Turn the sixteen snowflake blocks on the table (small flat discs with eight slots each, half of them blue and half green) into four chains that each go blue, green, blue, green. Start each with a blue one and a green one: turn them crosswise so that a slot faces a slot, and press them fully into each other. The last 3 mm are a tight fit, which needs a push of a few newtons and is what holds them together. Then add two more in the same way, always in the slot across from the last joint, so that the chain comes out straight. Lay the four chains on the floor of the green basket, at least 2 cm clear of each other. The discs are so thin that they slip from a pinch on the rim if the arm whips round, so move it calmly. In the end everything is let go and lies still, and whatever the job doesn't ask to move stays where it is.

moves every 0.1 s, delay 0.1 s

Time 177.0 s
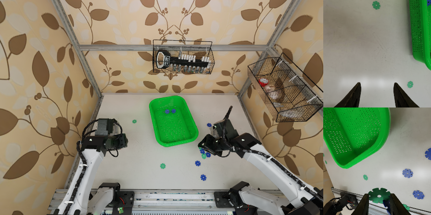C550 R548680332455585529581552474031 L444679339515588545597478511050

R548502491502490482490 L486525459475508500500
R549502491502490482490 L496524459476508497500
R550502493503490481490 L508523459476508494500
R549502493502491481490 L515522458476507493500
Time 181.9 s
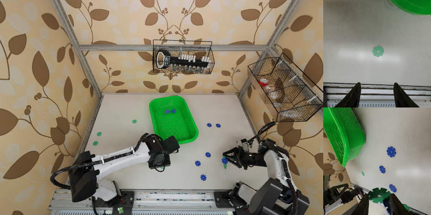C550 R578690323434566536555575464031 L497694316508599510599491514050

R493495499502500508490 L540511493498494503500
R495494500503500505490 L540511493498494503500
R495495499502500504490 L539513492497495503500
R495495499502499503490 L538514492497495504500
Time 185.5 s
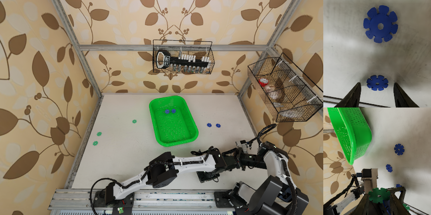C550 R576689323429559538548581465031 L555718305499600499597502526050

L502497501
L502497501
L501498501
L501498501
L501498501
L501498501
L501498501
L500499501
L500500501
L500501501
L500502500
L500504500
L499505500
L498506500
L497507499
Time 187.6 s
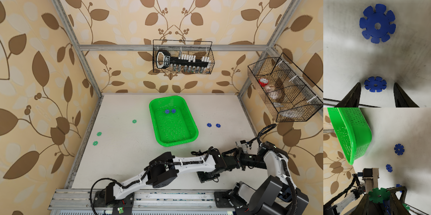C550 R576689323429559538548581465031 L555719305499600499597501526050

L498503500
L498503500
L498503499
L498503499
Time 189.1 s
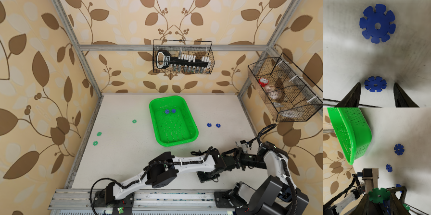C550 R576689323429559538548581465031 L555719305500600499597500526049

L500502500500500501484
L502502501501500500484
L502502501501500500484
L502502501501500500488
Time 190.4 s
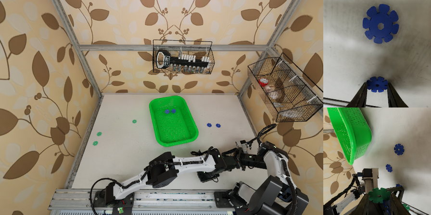C550 R576689323429559538548581465031 L554719305498600499597502526032

L489476503501500497490
L478468507503498491490
L470460510505497485490
L479459512506497484490
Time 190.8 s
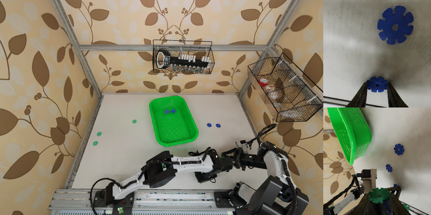C550 R576689323429559538548581465031 L548719304498600498596503527031

R495500499 L490454520508496477490
R489500498 L496453523510496472490
R488501498 L491460520509496476490
R480502498 L491455524510496473490
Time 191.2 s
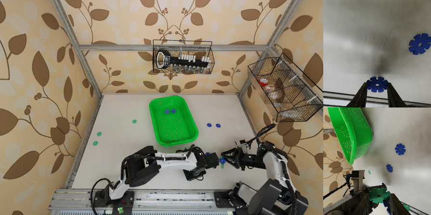C550 R575688323429559539549580467031 L537713307508600502595491531032

R474503499498502502490 L494454526511496471490
R475502499498502502490 L493459522510497474490
R472501501498504502490 L494457524510497474490
R468502504497506502490 L497456525510497473490
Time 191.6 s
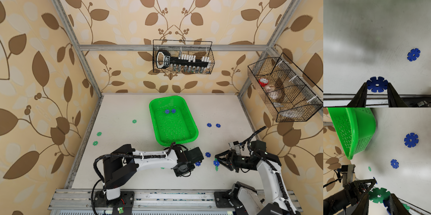C550 R566688320428559537551580469031 L528707312525596509590474535031

R465503504497505502490 L493459524510497474490
R465501509498508502490 L493457524510498474490
R466498514499511502490 L496456523510499474490
R462499516499512502490 L495456523510499474490
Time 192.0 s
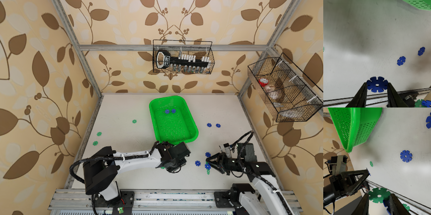C550 R553690316426560531553580470031 L521702319539590518582457538031

R475495520502513502490 L501461517508500478490
R474492524504514503490 L501460517509501478490
R470491524505514503490 L501459519509501477490
R458492518505509503490 L494457523510500475490
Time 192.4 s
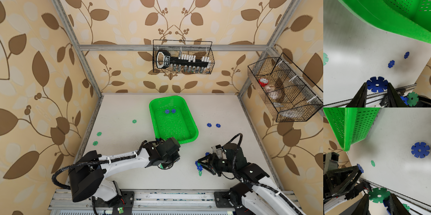C550 R543691315428563530553577466031 L516698324550584523574445540031

R468491519505510504490 L500459518510501478490
R468488524507511505490 L503457518510502479490
R462483524508511506490 L504456520510503480490
R453481520508508507490 L500455523510502480490
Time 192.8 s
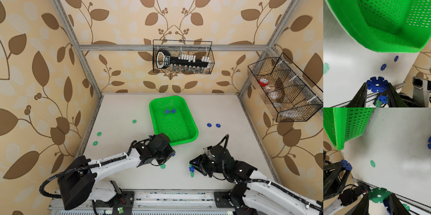C550 R533694315431567529556574462031 L511694330558576528565436541031

R452477522508507508490 L502459520510502483490
R456472526509508511490 L509464513510504486490
R461468526510507512490 L512468508509505489490
R467470522509506511490 L512470508508505490490
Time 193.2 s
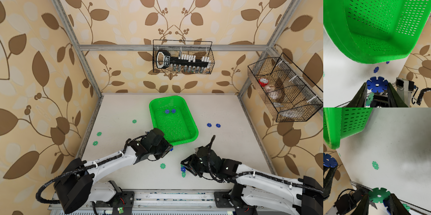C550 R522697316434569530558572461031 L509691335563571531559430541031

R472473521508505510490 L511472506508504490490
R475475520508504510490 L511473505508504490490
R478476520507504509490 L511472503508503490490
R479476518507503509490 L510473502508503491490
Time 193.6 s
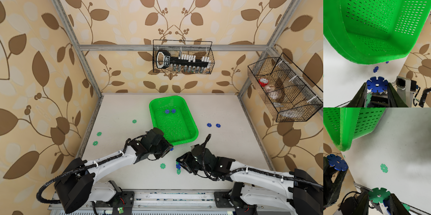C550 R517695319434567532556574461031 L509691336564571530559430540031

R481476517507503509490 L510474502508503491490
R484476516507502508490 L509475501508503491490
R486476517506502508490 L509476500508502491490
R487476518506502508490 L508476500508502491490
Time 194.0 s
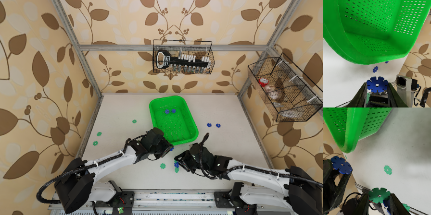C550 R515694321433566533555574461031 L509691336564571530559430540031

R488477516506502507490 L509474501508502491490
R490480514506501507490 L509472503508502491490
R490480512506501507490 L509471504508502491490
R490481511505501506490 L509471504508502491490
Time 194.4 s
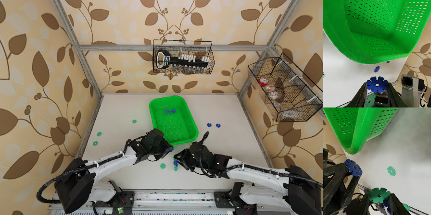C550 R514693322433566534554575461031 L509692335564571530559430540031

R490482510505500506490 L509471504508502491490
R490482510505500506490 L508473503508502491490
R491483510505500506490 L507480502506502493490
R491485509505500506490 L505489501503501496490
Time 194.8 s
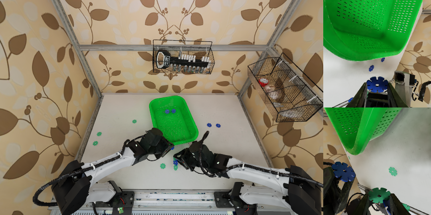C550 R514692323432565535553576462031 L511686336568565533555425536031

R492487507504500505490 L503497499
R495491504503500503490
R497495502
R499498501
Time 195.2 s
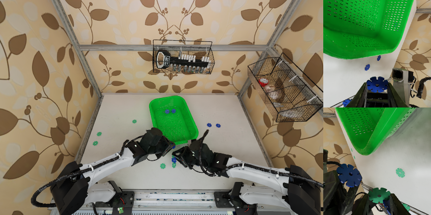C550 R512688325430561537550579464031 L512684336570563534553423534031

hold
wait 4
L500502497
L501502495500501500490
L501502495
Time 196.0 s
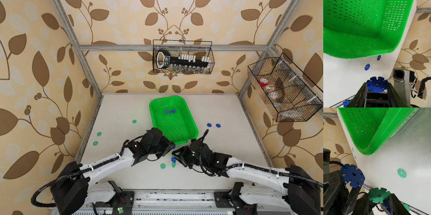C550 R511688325429560537549580465031 L512684335570563534554423533031

L499503496
L498503496
L498504496
L498503497
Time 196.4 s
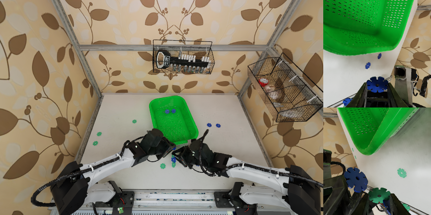C550 R511688325429560537549580465031 L513685334570563532554423533031

L498502499
L497502500
L497501501
L497501501
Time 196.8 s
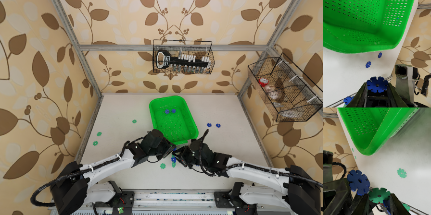C550 R511688325429560537549580465031 L513685333571563532554423533031

L497501501
L498501501
hold
hold
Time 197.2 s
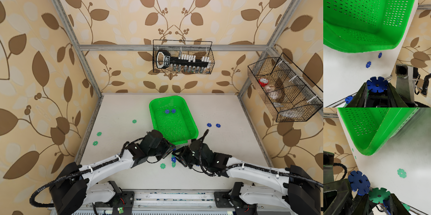C550 R512688325429560537549580465031 L512685333571563532554422533031

hold
hold
hold
L500501498501499499490
L500502497501499498490
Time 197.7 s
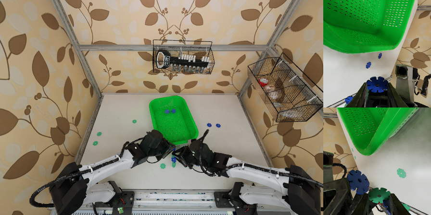C550 R512688325430560537549580465031 L512685333571563533554422533031

L500503496
L501501498
L502499499
L502498499
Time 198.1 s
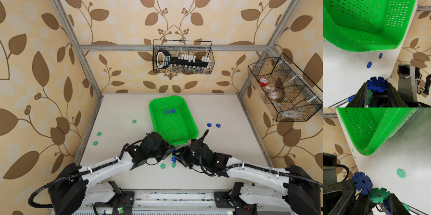C550 R512688325430561537550579465031 L512687332571562534553422533031

L502499498
L502499498
L502499498
L501499498
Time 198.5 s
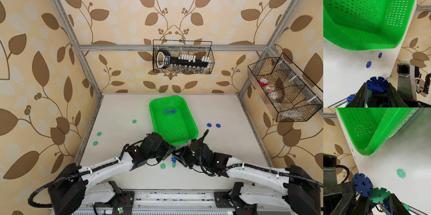C550 R512688325430561537550579465031 L512686332571562534552421533031

L502499498
L502499497
L502500497
L501500498
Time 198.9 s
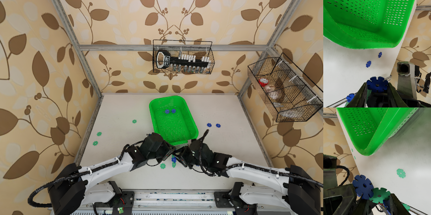C550 R512688325430561537550579465031 L513686331571561534552421533031

L501500498
L501500498
L501500498
hold
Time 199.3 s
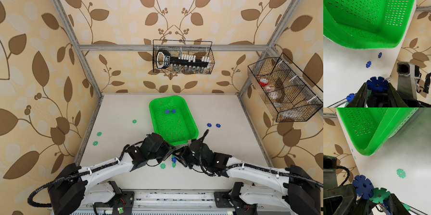C550 R512688325430561537550579465031 L513686331571561535552421533031

L500502497
L500504495
L500505493
L500506492498500500490
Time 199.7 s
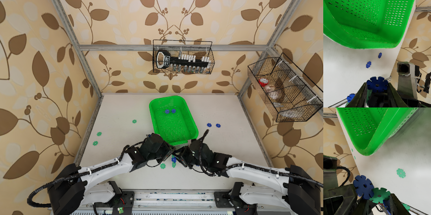C550 R512688325430561537550579465031 L512686331571561536552421533031

L500508491
L500509490497501500490
L501508491497502501490
L500507492497502501490
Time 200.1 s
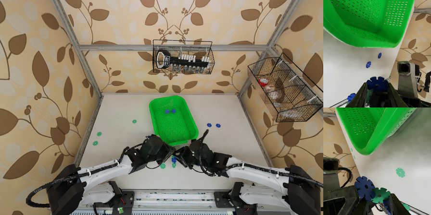C550 R512689325430561537550579464031 L512687330571560537550420533031

L500507493496502502490
L500507493496503502490
L500507493497503502490
L500507492497503502490
L500507493497503502490
L500507493497503502490
L500506493497502502490
L500506493497502502490
R500499501 L500506494497502501490
R500498502 L500505495497502501490
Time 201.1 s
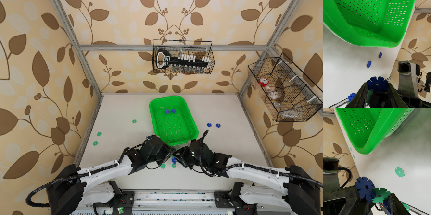C550 R512689324430561536550579464031 L512687330571560537550420533031

R500498502 L500505495497502501490
R500498502 L500505495498502501490
R500498503 L500505496498502501490
R500497503 L500504496
R500497503 L500504496
R500497503 L500504496
R500497503 L500504497
R500497503 L500503497
R499496504 L500503497
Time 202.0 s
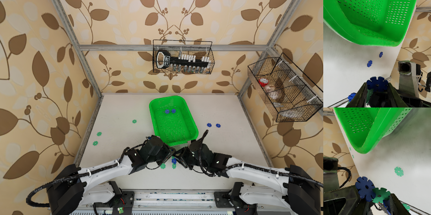C550 R512689324430562535551578464031 L512688329571561536551421534031

R499496504 L500502498
R499496504 L500502498
R499496504 L500502498
R499496504 L500502498
R499496504 L500502498
R499496503 L500502498
R499496503 L500502498
R499496503 L500502498
R499496503 L500502498
R499496503 L500499501
R499496503 L500496505500501500490
R499496503 L500494507
R499497502 L500492508502500501490
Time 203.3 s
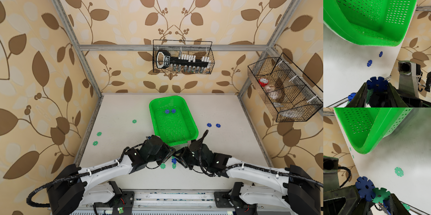C550 R512689324430561536551579464031 L512688329572561535551421534031

R499498501 L500494506
L500495505
L500496505502499500514
L500496505502499500513
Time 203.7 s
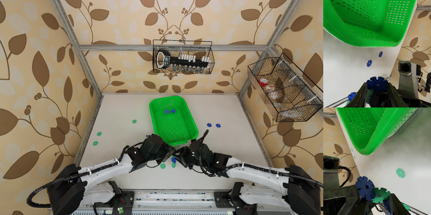C550 R512689325430561537550579465031 L512687330571561534552421533033

L500496505502499500509
R500501497 L502494505
R500501497 L502494505
R500501497 L501494505
R500501496 L501494505
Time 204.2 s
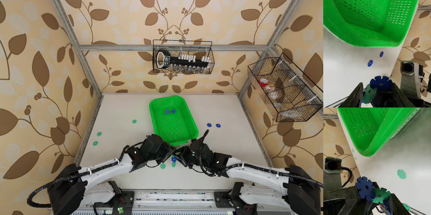C550 R512688325430560538549580465031 L512688330571562534552422534043

R500501496 L501494504
R500501496 L499492504
R500501497 L496489504
R500501497 L491484503502499499507
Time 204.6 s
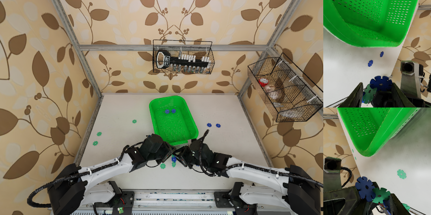C550 R512688325430560538549580465031 L512688330571562533553422534043

R500502497 L486479502502498499507
R501504496 L477478501502499502505
R502507495498499498490 L471478502503500505500
R504504494497498498490 L464483506504501511500
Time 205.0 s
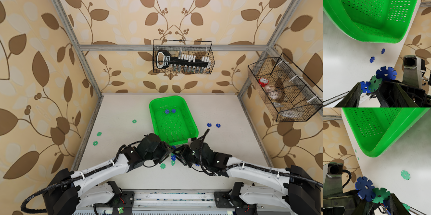C550 R511686327429557540547582466031 L508685327571565529556424533050

R506501494496498496490 L459487512506501516500
R508497502497495492490 L457492514508502520500
R509495508498492487490 L456496513509503522500
R509501513500487480490 L455500512509504523500
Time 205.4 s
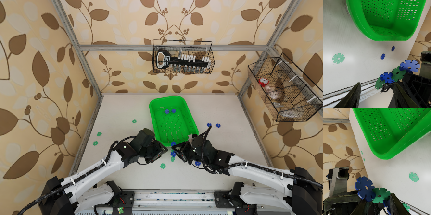C550 R511678331428553544543585469031 L498683326562575523569434529050

R507512512500482474490 L454502513509504524500
R507524511499479470490 L453504515510504525500
R507529510498478469490 L451506516510504526500
R508530510499478469490 L450508517510503527500
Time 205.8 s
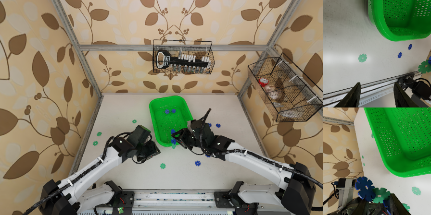C550 R511670343433559545557580481031 L488684325549586517583449520050

R507530510499478470490 L449508518511503527500
R507532510499478470490 L449507518512503528500
R507533511498478470490 L447507519512504528500
R507535511498478470490 L450506520511501522500
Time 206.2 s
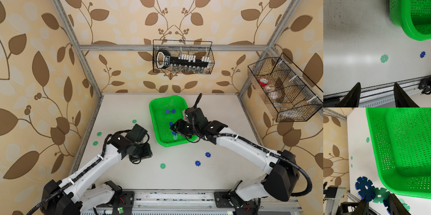C550 R510669354441569542575566498031 L477688324532594514594467510050

R508537512498479470490 L452505520511499516500
R509540512499480470490 L464502519510497512500
R510541512499481470490 L473501515510497510500
R511542512499481470490 L481500513509496508500
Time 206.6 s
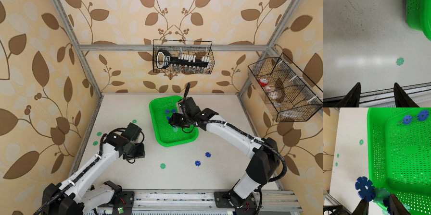C550 R509671365450576540586548516031 L468690326523596516597476505050

R511542513499481470490 L482500514508495508500
R511544513498481470490 L483500514508494507500
R511546513498482470490 L483500514508493507500
R511548512498482470490 L485500513508493507500
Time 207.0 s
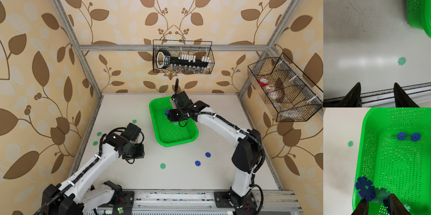C550 R508675377461581543591527532031 L467690326522596517597477504050

R511550511498482470490 L488500512507494506500
R511550510498482470490 L491499510505496504500
R511551510498483470490 L494500507503497503500
R512552509498483470490 L497500504
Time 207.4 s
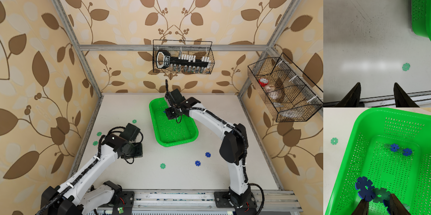C550 R508681387472584547588503547031 L464690328517596523598481506050

R512554509498483470490
R512556508498483470490
R511557508499483470490
R510558506497486474490
